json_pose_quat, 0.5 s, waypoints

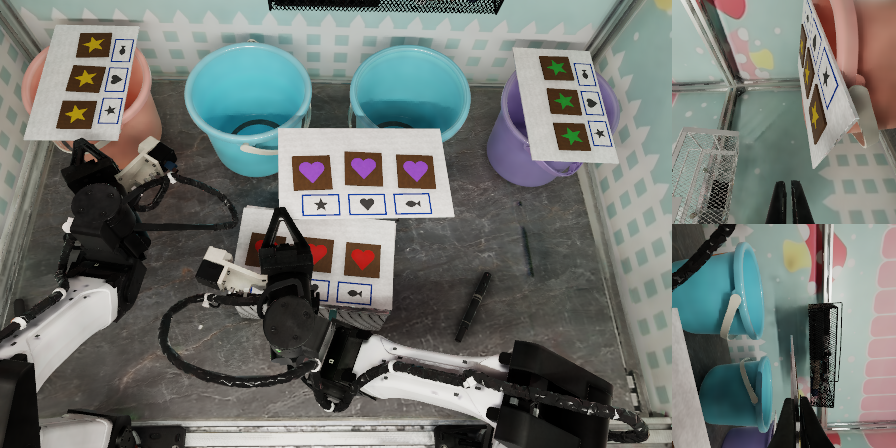R 293 44 258, 99 12 2, -2 -4 100, 3. L 420 353 228, 86 52 -1, -2 1 -100, 0. Camera 3 -1 873, 42 -4 -91, -1 -100 5
{"right": {"position": [0.293, 0.044, 0.258], "rotation": [0.463, 0.473, 0.514, 0.545], "gripper": 0.003}, "left": {"position": [0.420, 0.353, 0.228], "rotation": [0.615, -0.617, 0.356, -0.339], "gripper": 0.000}}

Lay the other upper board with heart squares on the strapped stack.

{"right": {"position": [0.213, 0.115, 0.218], "rotation": [0.479, 0.487, 0.514, 0.519], "gripper": 0.000}}
